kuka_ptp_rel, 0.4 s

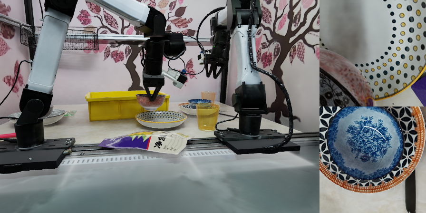R joints -10 110 108 -86 -12 -31, 366 -337 191, 6 18 -98, 36 -92 -15, 43. L joints -71 108 88 -66 -15 23, 163 -27 120, 28 2 -96, -96 6 -28, 4. Camera -530 57 216, 97 -16 -18, -16 -99 0

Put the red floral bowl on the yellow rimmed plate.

R: GRIP(43.8)
L: PTP_REL {A1 -0.12, A2 2.64, A3 -3.84, A4 7.60, A5 0.10, A6 2.51}
L: GRIP(0.0)
